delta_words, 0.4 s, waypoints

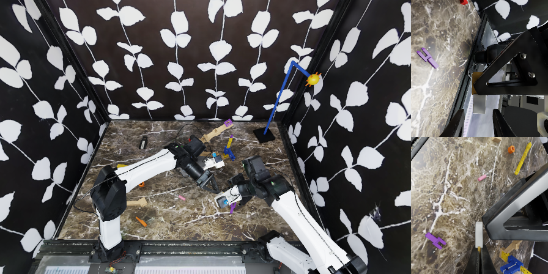R 89 704 304, -59 78 23, -40 -53 75, 3. L 45 702 305, 71 48 -51, 23 -85 -48, 33. Camera 892, 1 77 64, 100 -1 0

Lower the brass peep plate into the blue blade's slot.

R right 0 tipaway 0 close 3 L left 27 up 20 away 16 tipaway 1 open 1
